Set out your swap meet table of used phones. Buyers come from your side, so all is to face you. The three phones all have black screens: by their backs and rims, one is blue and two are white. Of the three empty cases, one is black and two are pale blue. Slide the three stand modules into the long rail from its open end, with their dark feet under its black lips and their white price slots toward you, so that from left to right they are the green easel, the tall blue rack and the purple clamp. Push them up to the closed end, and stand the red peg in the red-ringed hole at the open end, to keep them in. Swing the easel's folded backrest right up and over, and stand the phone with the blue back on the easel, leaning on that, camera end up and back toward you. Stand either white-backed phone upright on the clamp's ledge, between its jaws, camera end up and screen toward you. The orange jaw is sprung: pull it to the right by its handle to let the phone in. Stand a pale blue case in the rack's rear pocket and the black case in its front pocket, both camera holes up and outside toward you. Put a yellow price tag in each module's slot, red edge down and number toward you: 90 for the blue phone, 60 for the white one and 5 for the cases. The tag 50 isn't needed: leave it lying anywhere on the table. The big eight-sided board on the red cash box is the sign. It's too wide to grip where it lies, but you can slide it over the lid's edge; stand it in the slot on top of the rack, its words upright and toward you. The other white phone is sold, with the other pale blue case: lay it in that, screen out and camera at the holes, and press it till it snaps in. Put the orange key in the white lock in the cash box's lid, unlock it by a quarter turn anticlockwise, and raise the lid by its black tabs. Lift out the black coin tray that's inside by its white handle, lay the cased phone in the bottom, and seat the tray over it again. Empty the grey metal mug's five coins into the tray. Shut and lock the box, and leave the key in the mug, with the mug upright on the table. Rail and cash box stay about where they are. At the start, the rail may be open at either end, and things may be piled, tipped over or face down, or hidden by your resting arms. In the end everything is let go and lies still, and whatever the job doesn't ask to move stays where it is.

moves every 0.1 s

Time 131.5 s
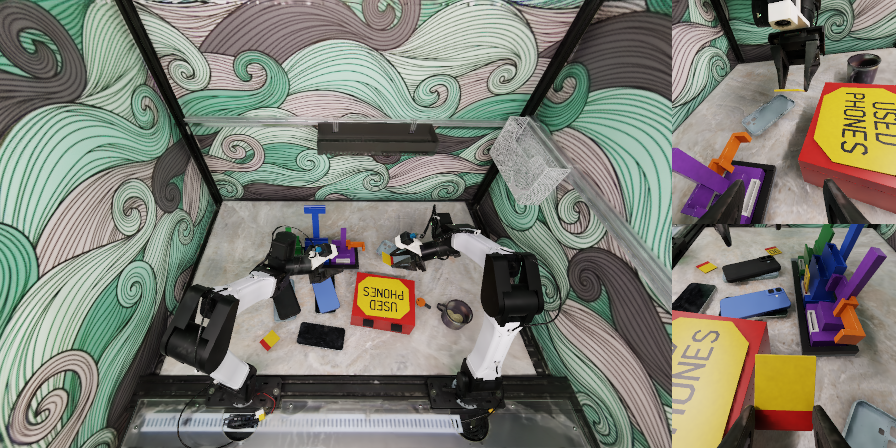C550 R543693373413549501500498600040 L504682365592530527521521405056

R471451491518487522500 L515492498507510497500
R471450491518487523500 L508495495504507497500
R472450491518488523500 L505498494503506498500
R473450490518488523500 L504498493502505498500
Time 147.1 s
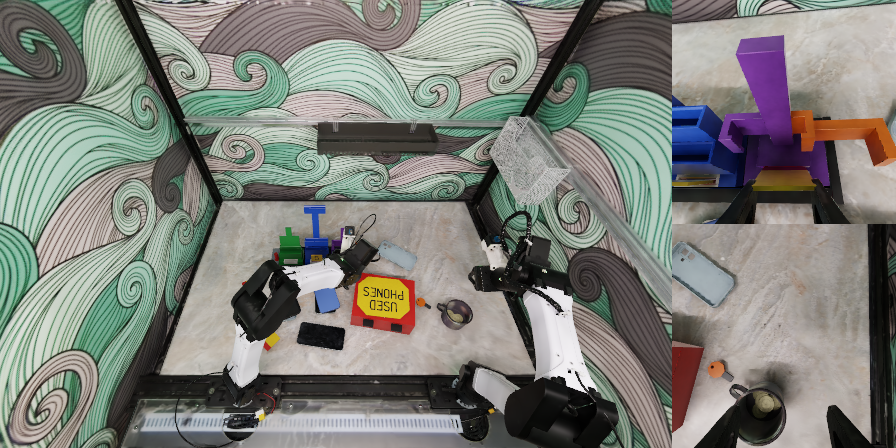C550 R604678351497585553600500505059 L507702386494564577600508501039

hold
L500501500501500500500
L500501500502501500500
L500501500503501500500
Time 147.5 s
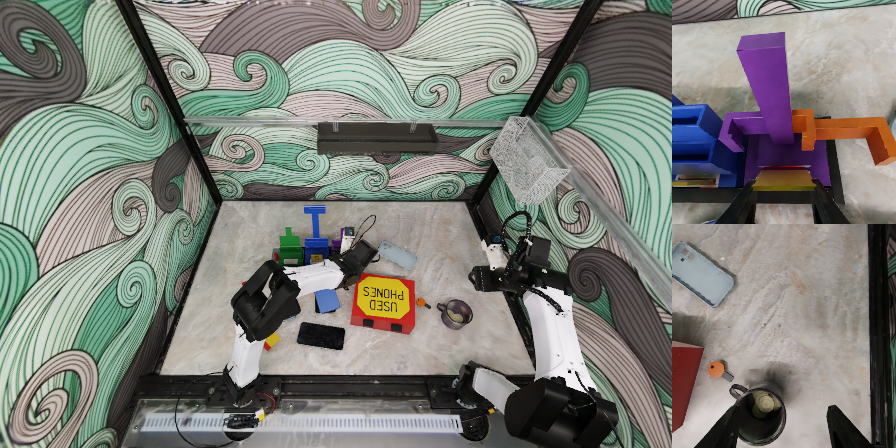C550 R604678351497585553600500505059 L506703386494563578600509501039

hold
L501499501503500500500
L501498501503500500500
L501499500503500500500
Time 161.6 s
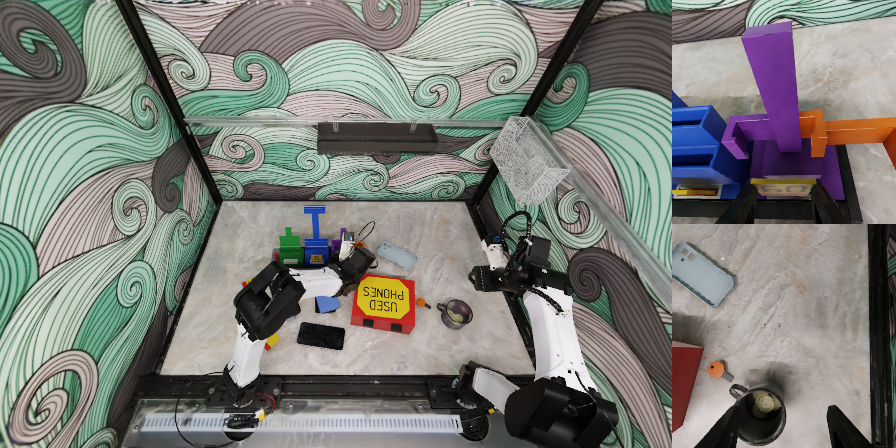C550 R604678351497585553600500505059 L505704387491554584599513502039

L506490500501501497500
L505494501501500497500
L504497502
L504497503
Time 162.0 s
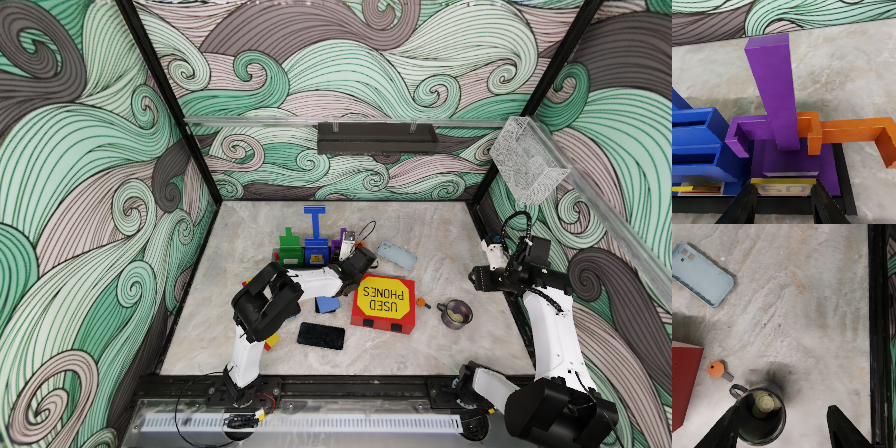C550 R604678351497585553600500505059 L505703387492554584599512502039

L504497503
L504497503
L504497503
L503497502
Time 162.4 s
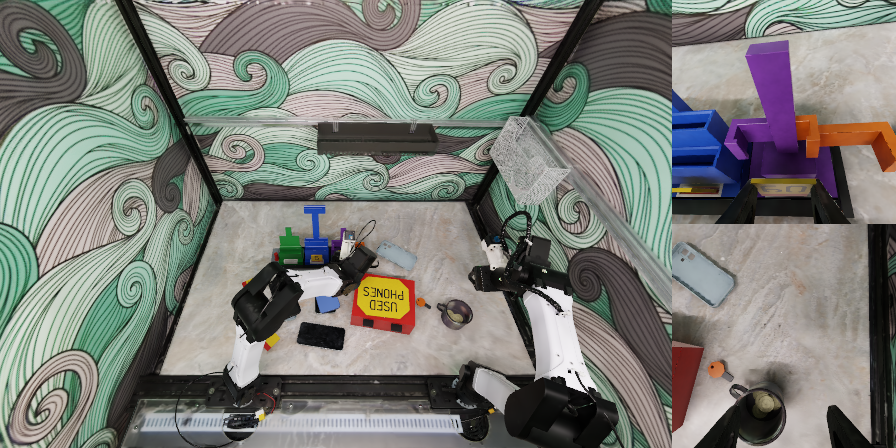C550 R604678351497585553600500505059 L506702387492553584599511502039

L502499501
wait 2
L502500501502500499500
L502498502503500499500
L502499501503500499500
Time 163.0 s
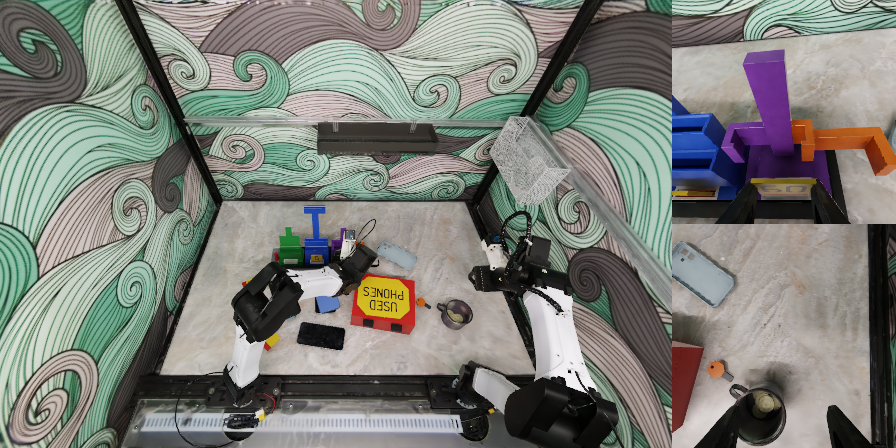C550 R604678351497585553600500505059 L507702387494552585600509502039

L500501500503500500500
L498503499
L497505498503500501500
L495507497502500502500
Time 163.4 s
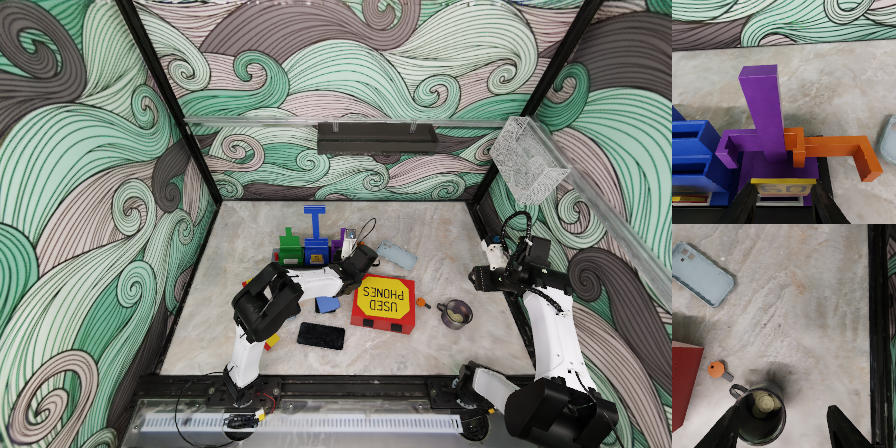C550 R604678351497585553600500505059 L508700388496550587600506502039

L494508496502500503500
L493507497502500504500
L493507497502499504500
L494506497502499503500
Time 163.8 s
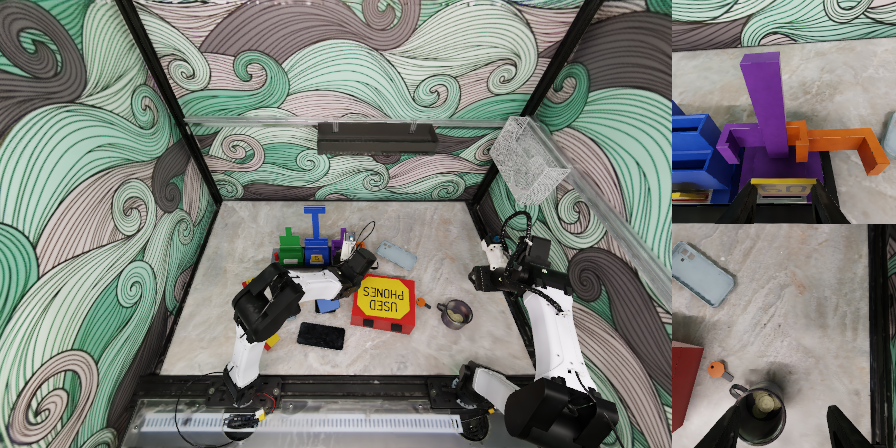C550 R604678351497585553600500505059 L507702387495549587600507501039

L496504498503499502500
L497503498503500502500
L498503499
L498503499502500501500
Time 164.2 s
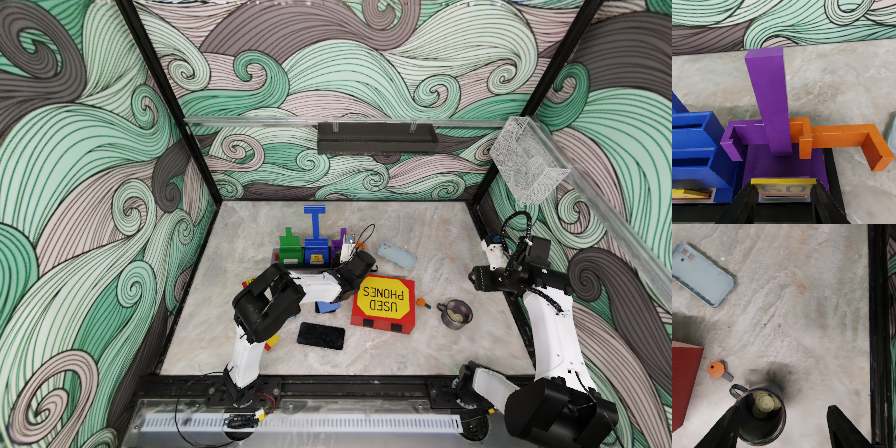C550 R604678351497585553600500505059 L507702387495546589600508502039

L499503499
L498504499502499501500
L498504499
L498505498502499501500
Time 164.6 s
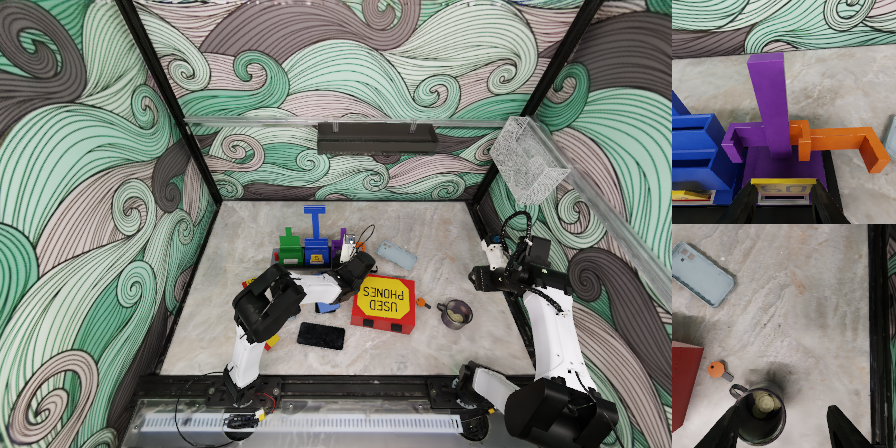C550 R604678351497585553600500505059 L507701387495544590600507502039

L498506498
L498507498501500501500
L499507499
L499509499
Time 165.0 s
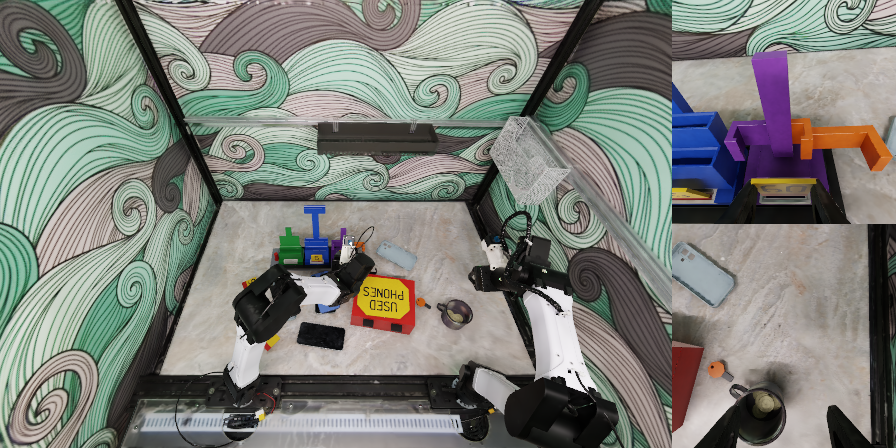C550 R604678351497585553600500505059 L507702386495542590600507502039

L499512499
L499514499
L500516498
L501518498498500503500
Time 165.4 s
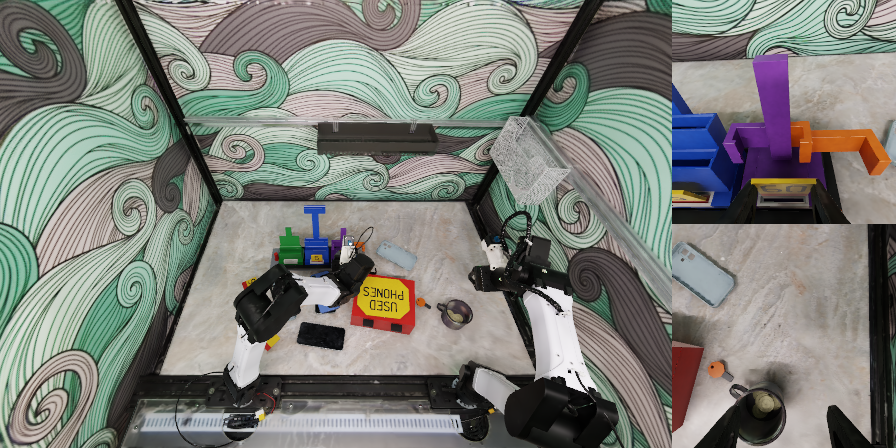C550 R604678351497585553600500505059 L507702387495540591600505503039

L502519498497501503500
L500520498496501504500
L498522498495501504500
L498522498495501504500
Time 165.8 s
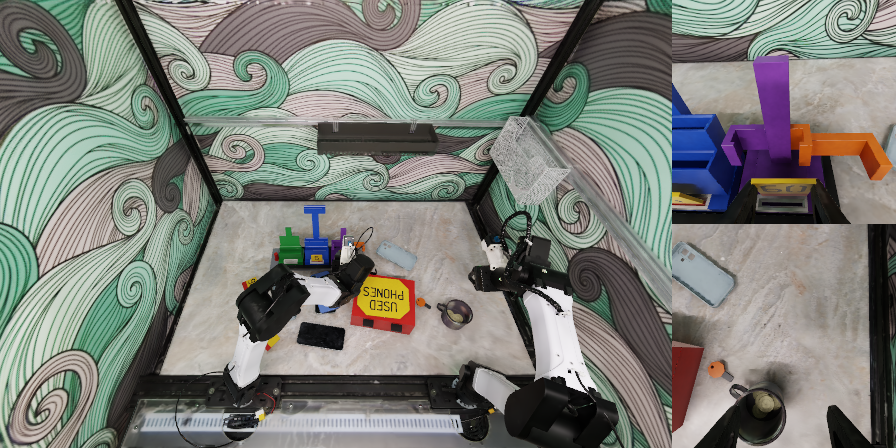C550 R604678351497585553600500505059 L507702387495539592600504504039

L498522497495501505500
L498522497494502505500
L497522496494502505500
L497522496494502505500
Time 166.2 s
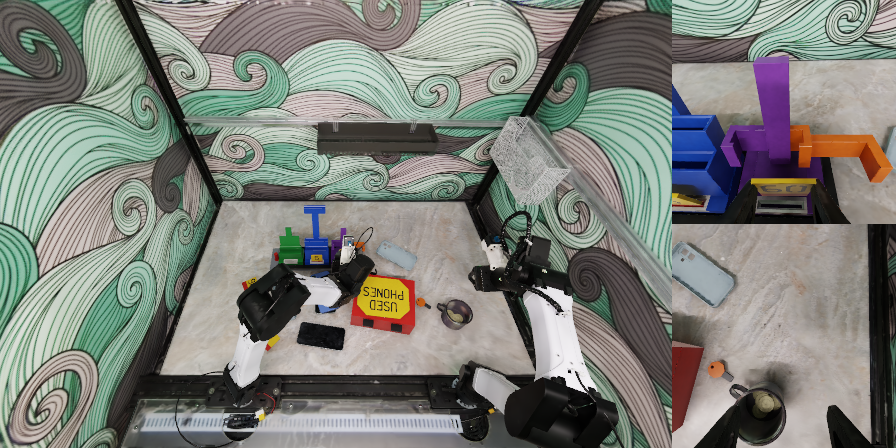C550 R604678351497585553600500505059 L507702388494538592600503505039

L497522496494502505500
L497521496494502505500
L497521495493502506500
L497521495493502506500
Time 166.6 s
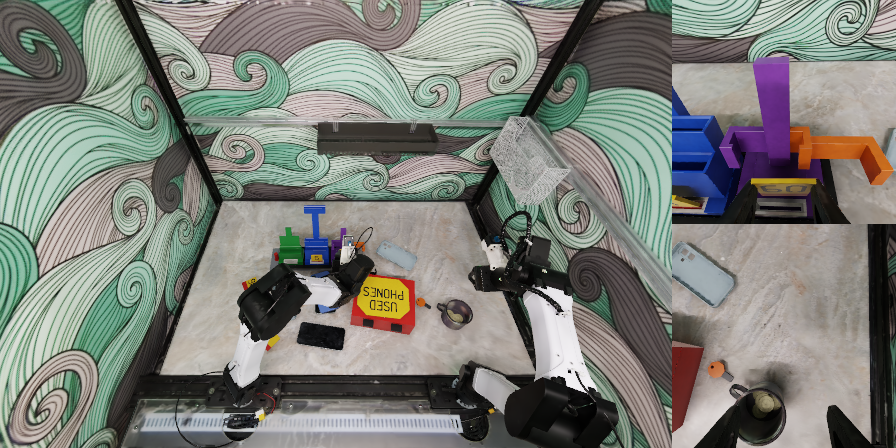C550 R604678351497585553600500505059 L507702388495537593600503505039

L497520495493502506500
L497518493493503506500
L497516491494503506500
L497515490494503506500
L496514489494503506500
L498516489493503506500
L500517490493503506500
L499519492493503507500
L497521494493503507500
L497521493493503507500
L498520493493503507500
L498520493493503507500
L498521493493503507500
L498520493493503507500
L498520493493503507500
L498520493493503507500
L498520493493503507500
L497518493493503507500
L496516493492503508500
L496514493492503508500
L496511494492503508500
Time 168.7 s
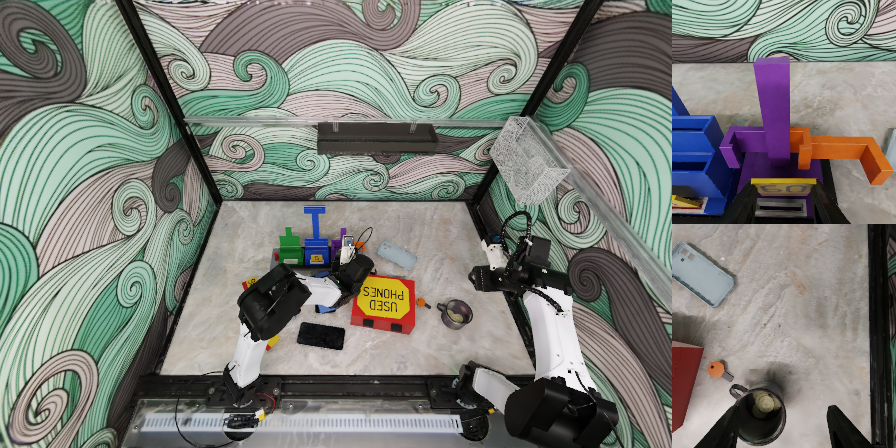C550 R604678351497585553600500505059 L507702388495537593600503505039

L496508494493503507500
L496505494493503507500
L497503495494503506500
L497499495495502506500
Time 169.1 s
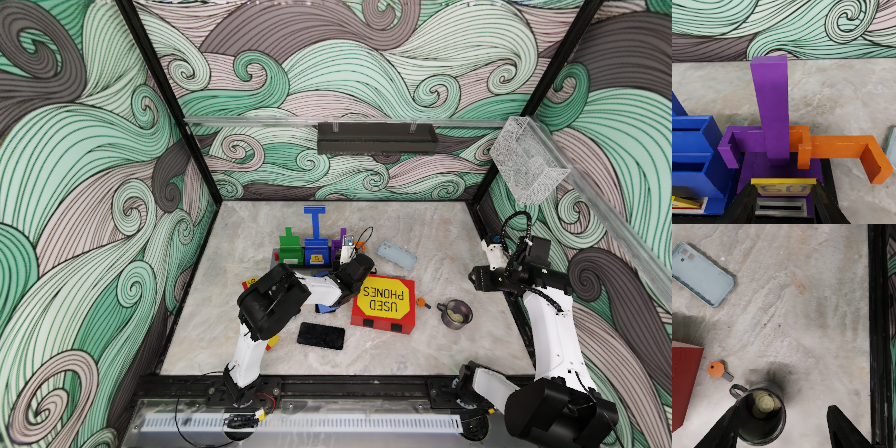C550 R604678351497585553600500505059 L507702388495539592600504504039

L497500495495502505500
L496500495495502505500
L496500495496502505500
L496500495496502505500
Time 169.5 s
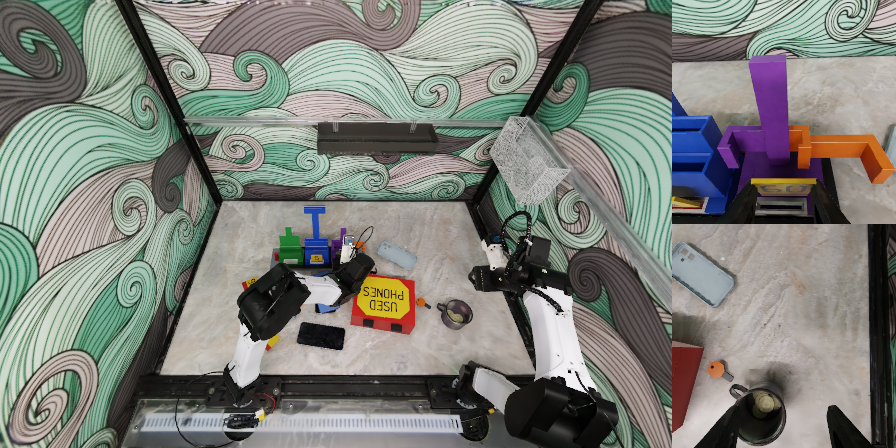C550 R604678351497585553600500505059 L507702388495539592600504504039

L496500495496502505500
L496500495496502505500
L497500495496502504500
L498500496497502504500
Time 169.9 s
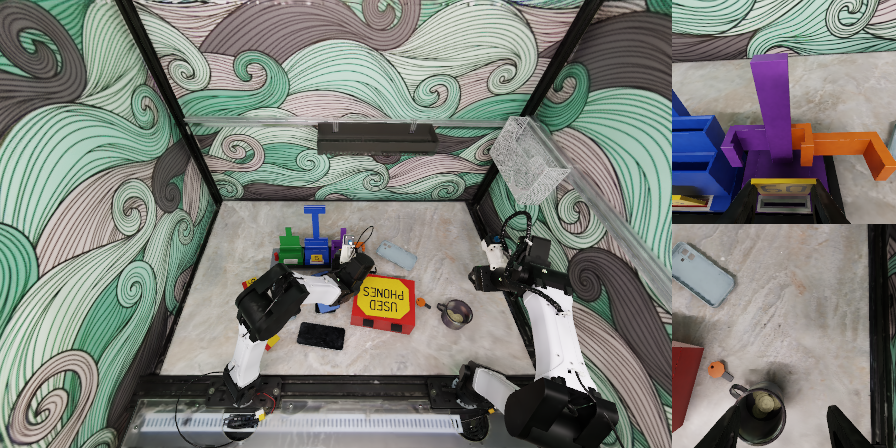C550 R604678351497585553600500505059 L507702388494541591600507503039

L499500496498501503500
L499500497498501502500
L499500497
L500500498
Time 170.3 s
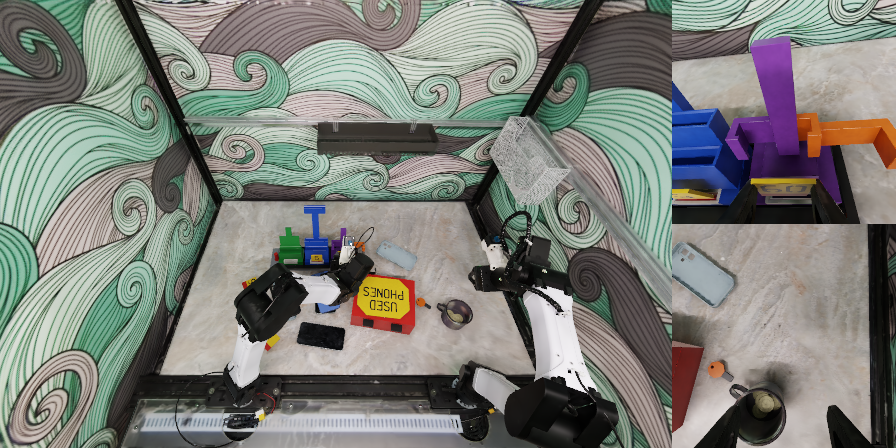C550 R604678351497585553600500505059 L505704387493544590599512502039

L504495500501501497500
L504493501502500497500
L504493502503500497500
L504493502503500497500
L503493502502500497500
L503493501502500497500
L503493502502500497500
L503493502502500497500
L503494502502500497500
L503494501502500497500
L503494501502500497500
L503494502502500497500
L503494502502500497500
L503494502502500498500
L503494502502500498500
L503495501
L503495501
L502495502
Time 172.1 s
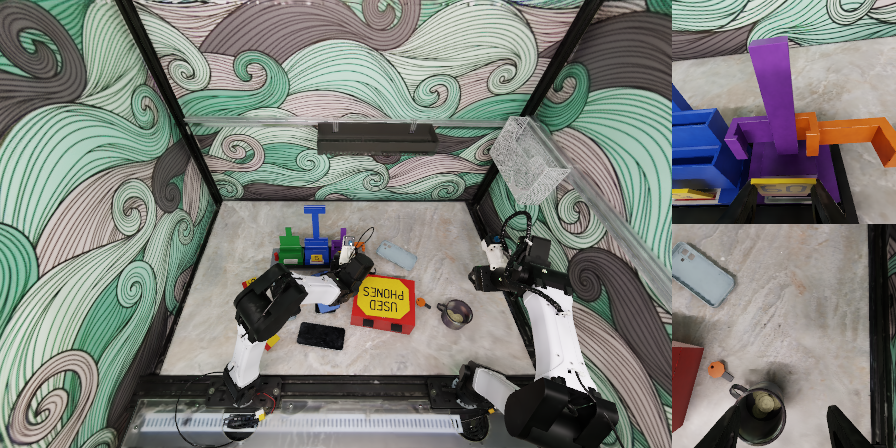C550 R604678351497585553600500505059 L506703387494543590599511502039

L502496501
hold
L500502500
hold
L501503498500500499500
L502505496
L502507496
L501510495
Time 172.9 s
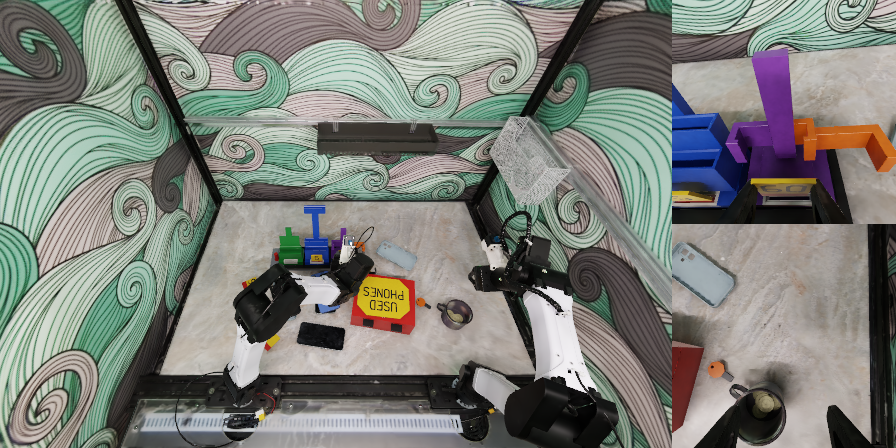C550 R604678351497585553600500505059 L506702387494542591600509502039

L502513496
L502515496
L504517496
L506518497
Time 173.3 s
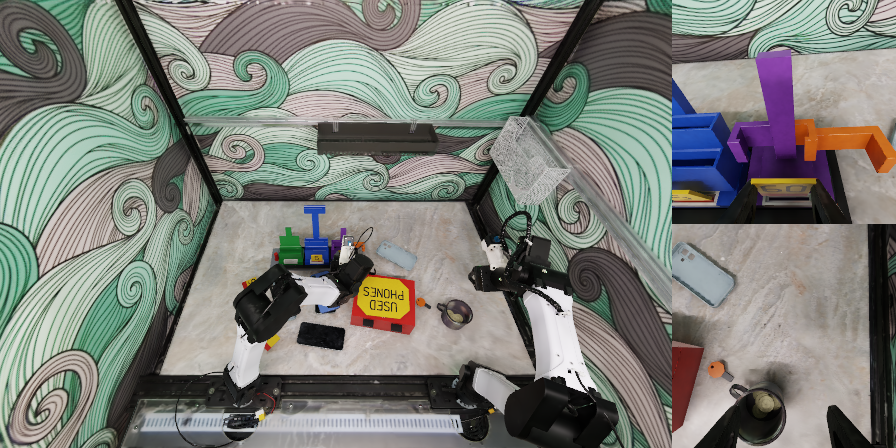C550 R604678351497585553600500505059 L506702387494541591600508503039

L504520498498501502500
L502523499497501502500
L502523499497501502500
L502522498497501502500
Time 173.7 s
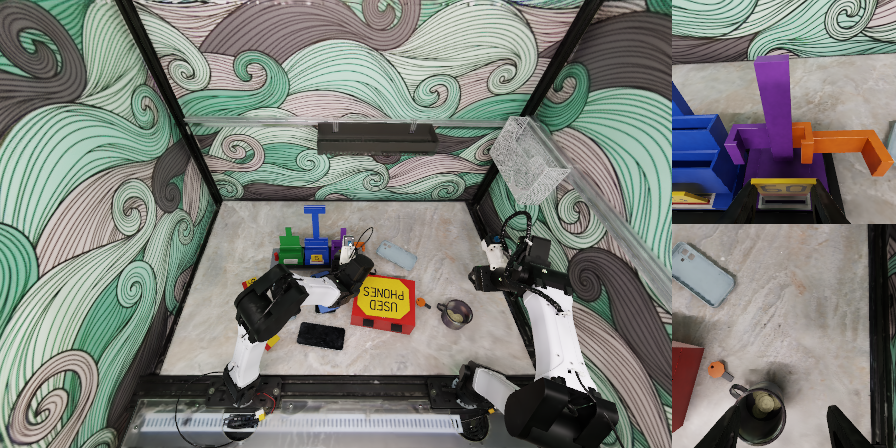C550 R604678351497585553600500505059 L507701387496539592600505503039

L500524497496501504500
L495525498495500506500
L490525500495498507500
L488525501495498507500
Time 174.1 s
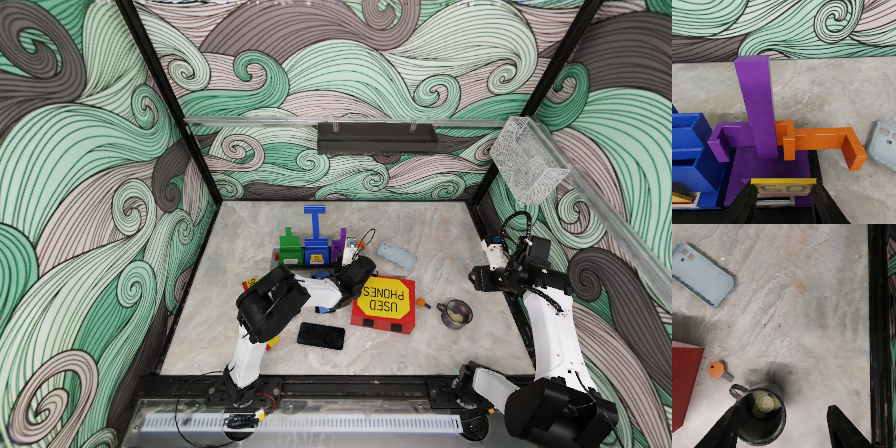C550 R604678351497585553600500505059 L510701386499538592600502500039

L489524500495498508500
L490524498494499508500
L490524497494499509500
L489523497494499509500
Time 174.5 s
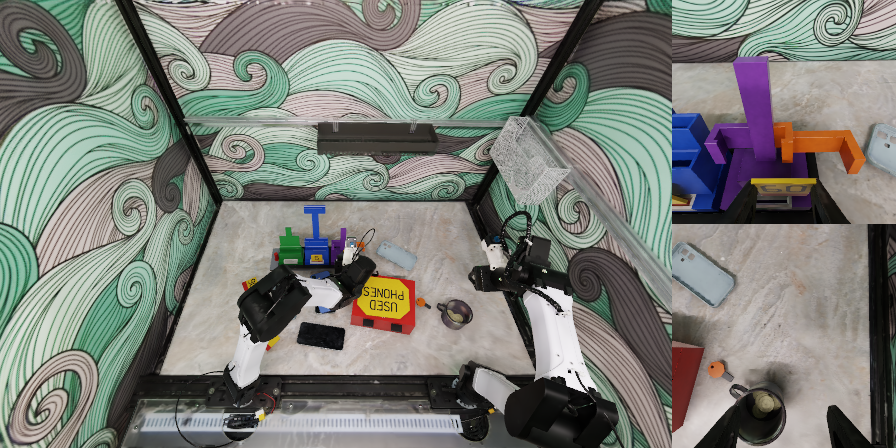C550 R604678351497585553600500505059 L510701387499538593600501501039

L489524497494499509500
L487522497493499510500
L485520496493498510500
L484519496492498510500
L484518496492498510500
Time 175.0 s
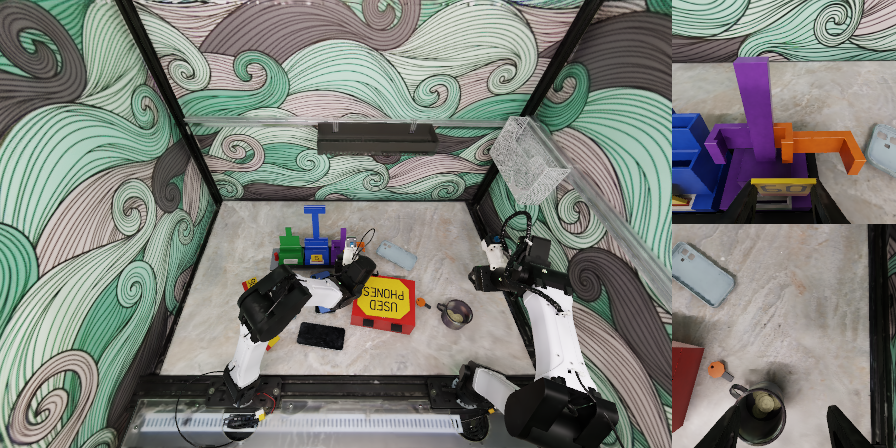C550 R604678351497585553600500505059 L510701387499538593600500501039

L487519496493498510500
L490519496493499509500
L490519496494499509500
L489521498494499509500
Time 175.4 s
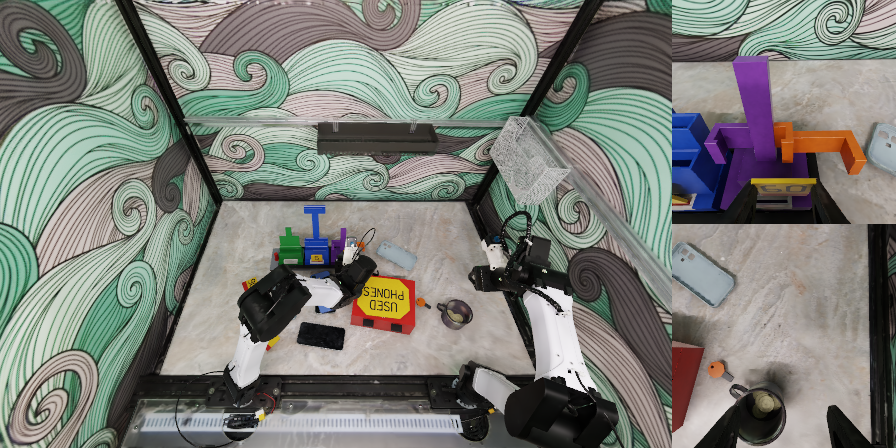C550 R604678351497585553600500505059 L510701387499538592600501501039

L488523499494499509500
L488522499494499509500
L488522499494499509500
L488523499494499509500
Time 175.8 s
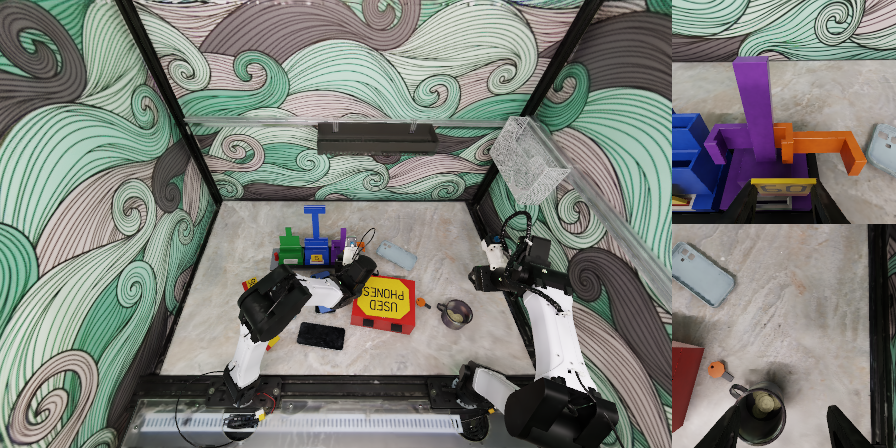C550 R604678351497585553600500505059 L510701387499538592600501501039

L488522499494499509500
L488522498494499509500
L488522498493499509500
L488523498493499509500
L488522498493499509500
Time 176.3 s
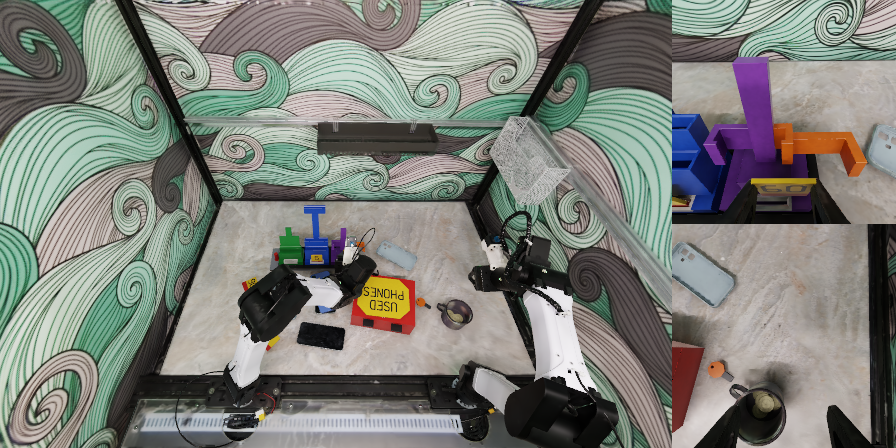C550 R604678351497585553600500505059 L510702387498538592600501501039

L486520498493499510500
L486517498493499510500
L485515498493499510500
L485512498493499510500
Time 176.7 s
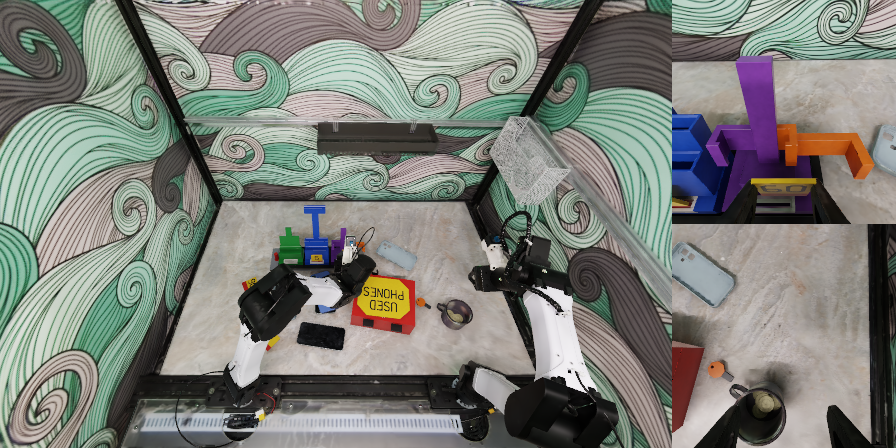C550 R604678351497585553600500505059 L509702388497539592600501502039

L487509497494500509500
L488506497494500509500
L489504497495500508500
L489501497495500507500
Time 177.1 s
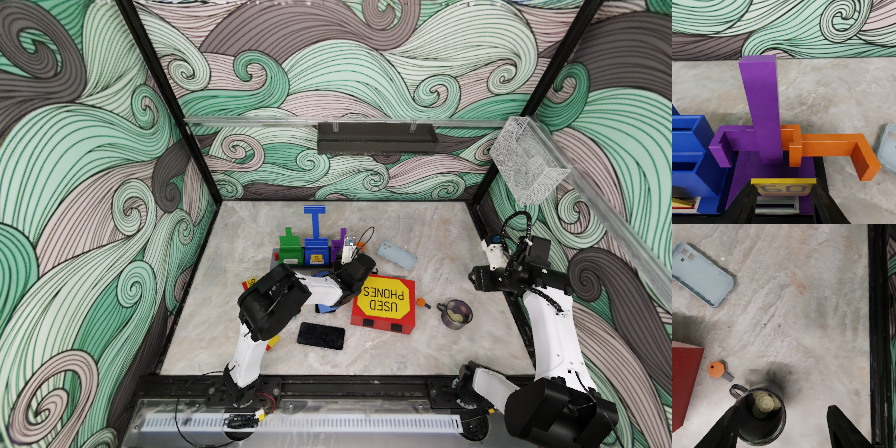C550 R604678351497585553600500505059 L509702388497539592600502503039

L489501497495500507500
L489501497495500507500
L490501497496500507500
L491500497496500506500
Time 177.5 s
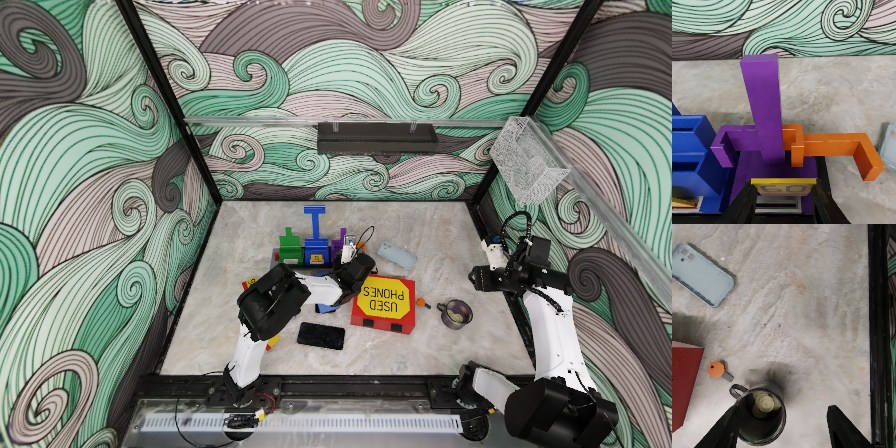C550 R604678351497585553600500505059 L509702388496540592600503503040

L491501497496500506500
L491501497496500506500
L492500497497500505500
L495500497498501504500
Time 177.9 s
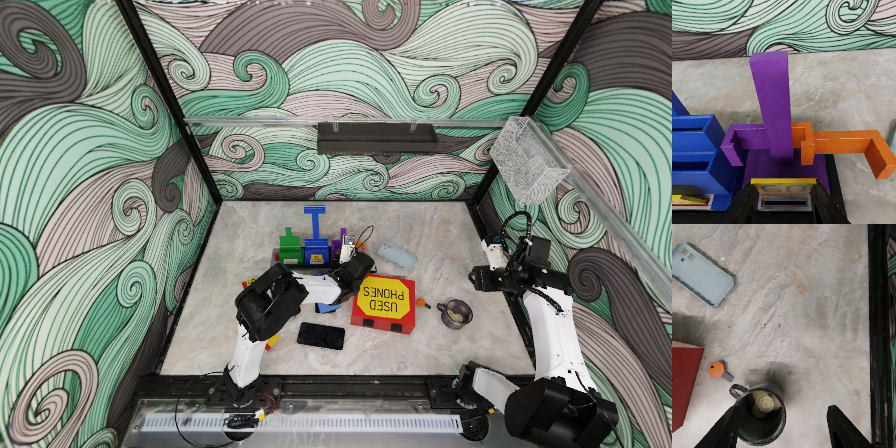C550 R604678351497585553600500505059 L506703388494543590600508503040

L498500497
L501497499
L502493501502500497500
L502493501502500497500
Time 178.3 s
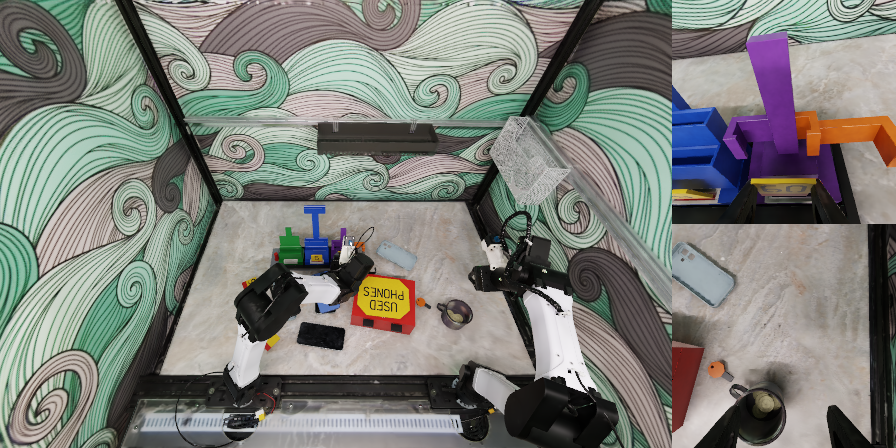C550 R604678351497585553600500505059 L506704387493545589599512501040

L502493501503500497500
L502494502503499497500
L502494503503499497500
L502495503502499497500
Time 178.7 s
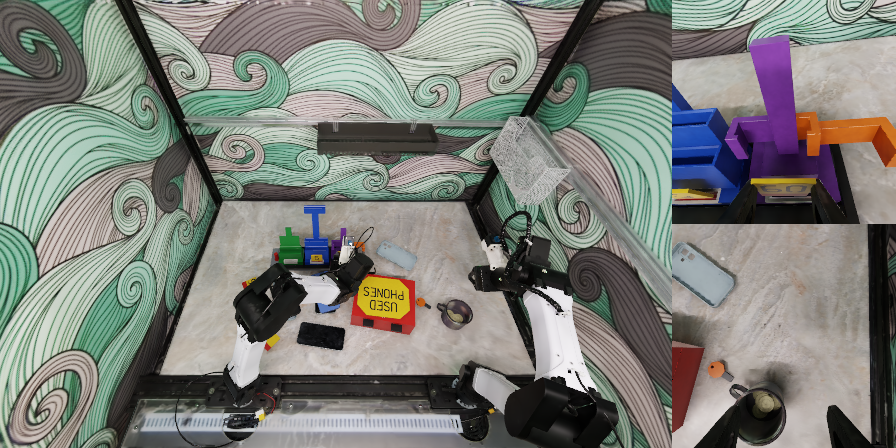C550 R604678351497585553600500505059 L506704387494544589599511501040

L502495502502499498500
L501496502
L501497502
L500497502
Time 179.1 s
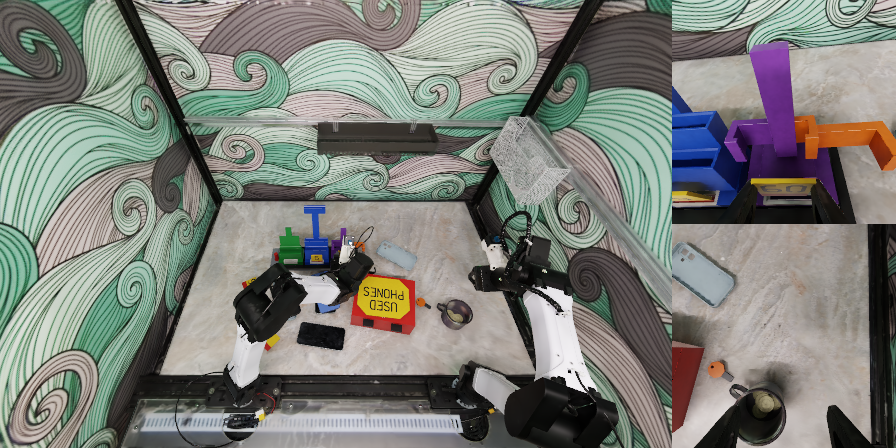C550 R604678351497585553600500505059 L506703387494543590600510502040

L500498501
hold
hold
hold
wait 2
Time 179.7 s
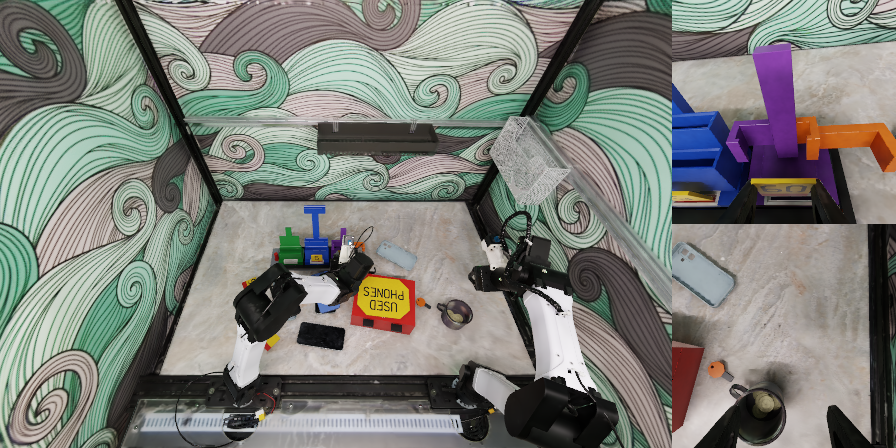C550 R604678351497585553600500505059 L506703387494543590600510502040

hold
L501502500497501496500
L502504499494501492500
L502504499492501490500
L501504499491502490500
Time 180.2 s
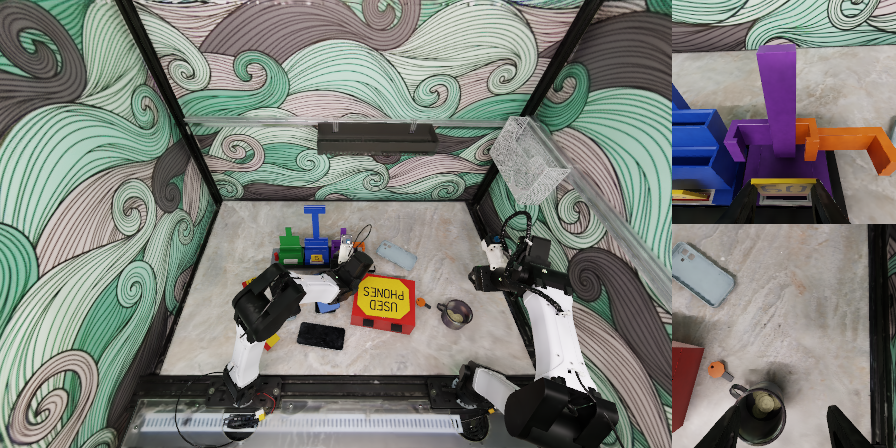C550 R604678351497585553600500505059 L506703387496546589600503503039

L501503499491502490500
L501505498491502490500
L502504499492502491500
L502504499493502491500
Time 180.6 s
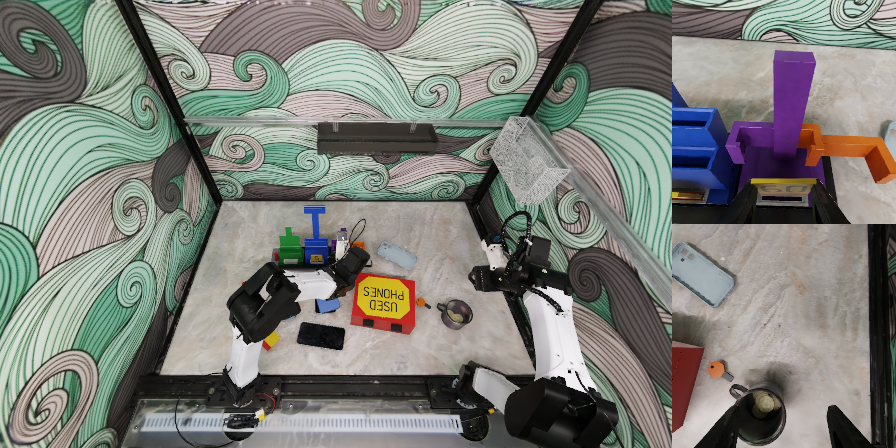C550 R604678351497585553600500505059 L506702388500550587600493504039

L501505499495502495500
L500507499496502498500
L500508498497502499500
L500507498497502500500
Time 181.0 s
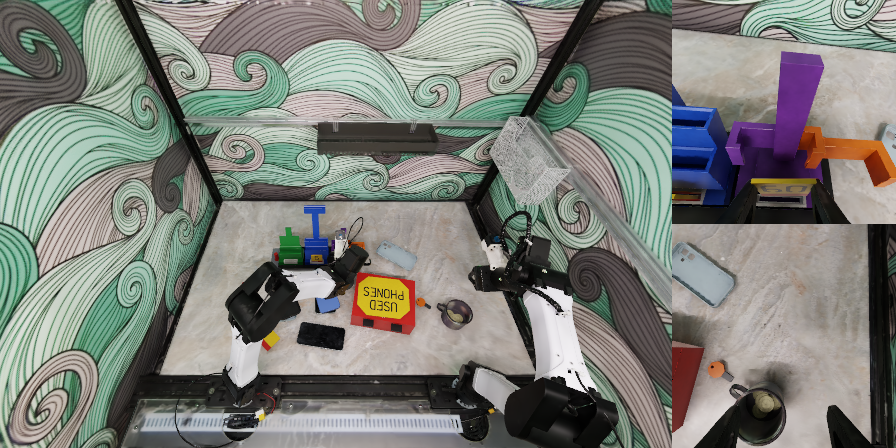C550 R604678351497585553600500505059 L505702388501551586599490505040

L501507498497502500500
L501507498497502500500
L500507498497502500500
L500507498497502500500
L500507498497502501500
L500506497
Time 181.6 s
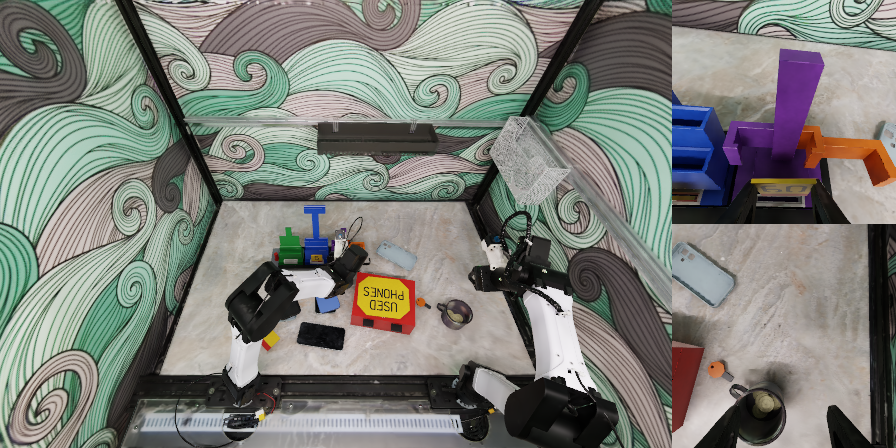C550 R604678351497585553600500505059 L506703388503552585599489504039

L499505497
L499504498
L499503498
L499503499
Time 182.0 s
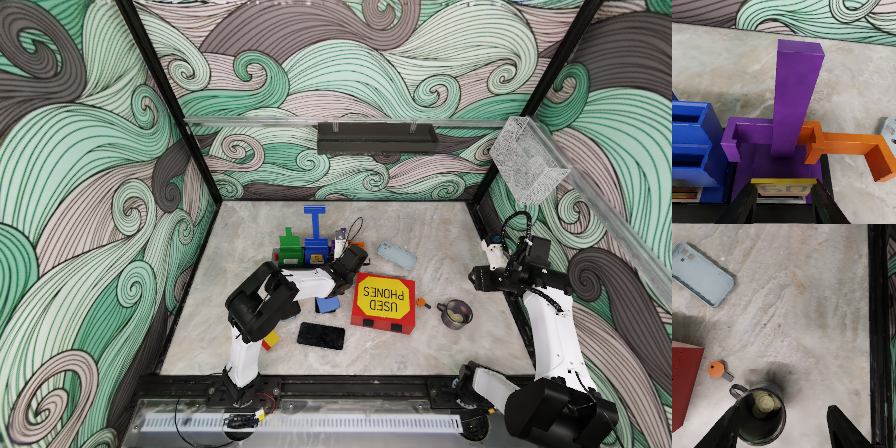C550 R604678351497585553600500505059 L506704388503553585599490503040

L499502499
L499502499
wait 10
L500501501501500499500
L501501501
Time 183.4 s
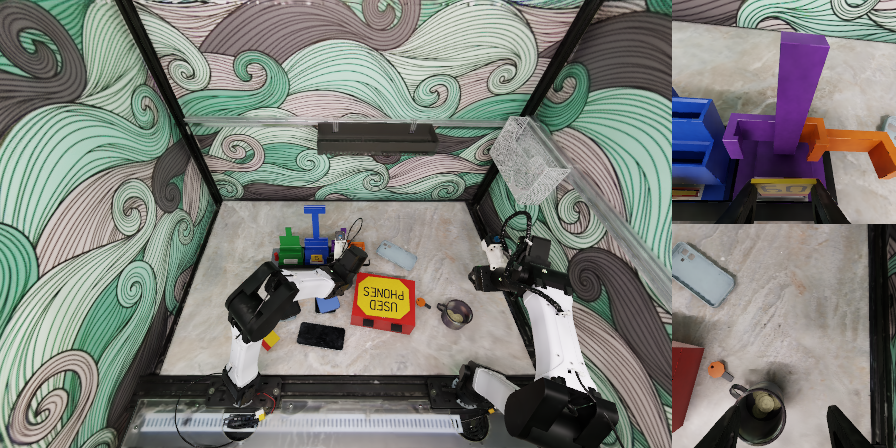C550 R604678351497585553600500505059 L505704388503554584599490503040

L501502502
L502501503
L501503502
L500505502
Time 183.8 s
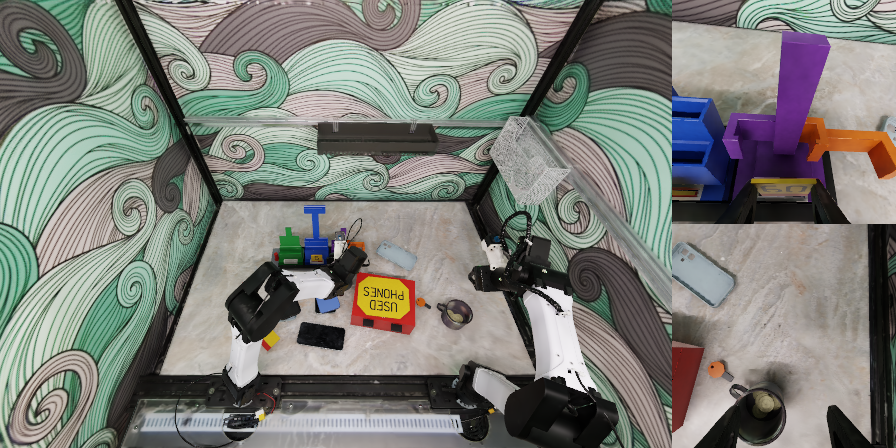C550 R604678351497585553600500505059 L505704388503553585599490503040

L499506502
L499505503
L499505503501500500500
L499506502501500501500
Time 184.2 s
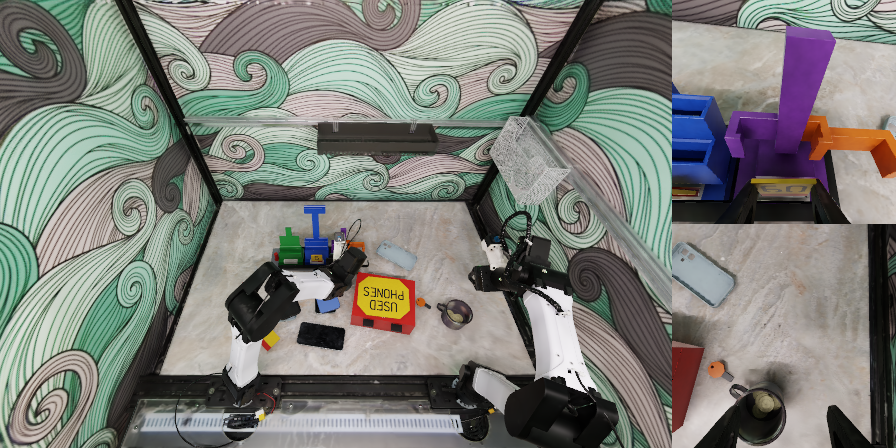C550 R604678351497585553600500505059 L505705387503553585599489503040

L499507501
L500508501501500502500
L501508502
L502509502500500503500
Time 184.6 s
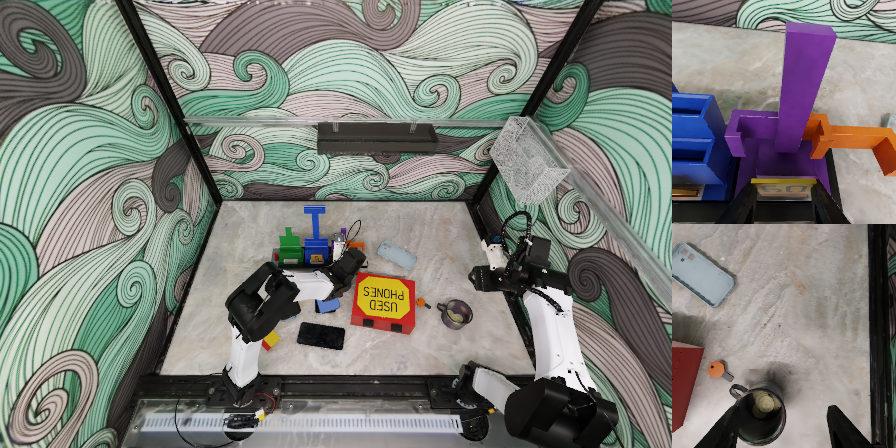C550 R604678351497585553600500505059 L505705387503552585599490502040

L501509502
L500507502
L500506502
L500506502
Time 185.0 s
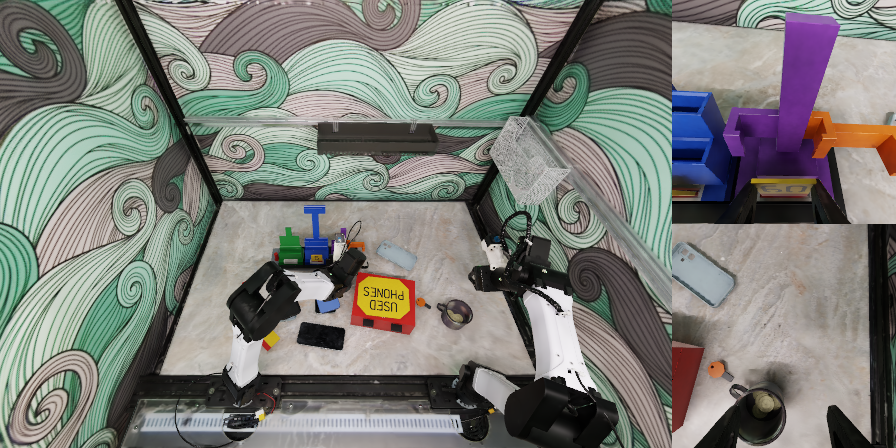C550 R604678351497585553600500505059 L505706388503553585600491502040

L500505502
L500503502
hold
L500498501
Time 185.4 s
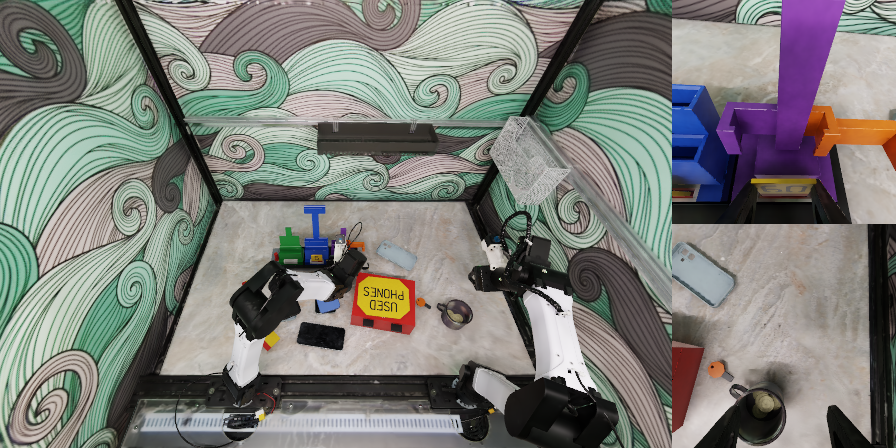C550 R604678351497585553600500505059 L505708388502553585600492502040

L500498501
L500498501
L499498501
L499498501
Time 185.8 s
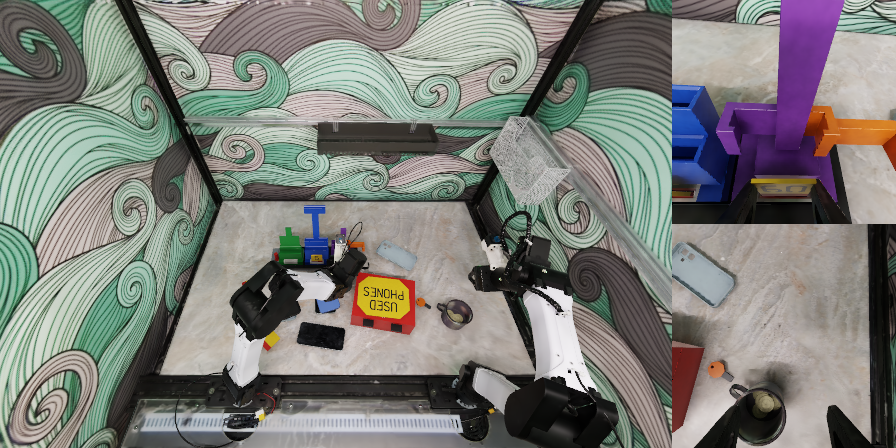C550 R604678351497585553600500505059 L505708388502553585600493502040

L500498501
L500498501
hold
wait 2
L500499500501500499514
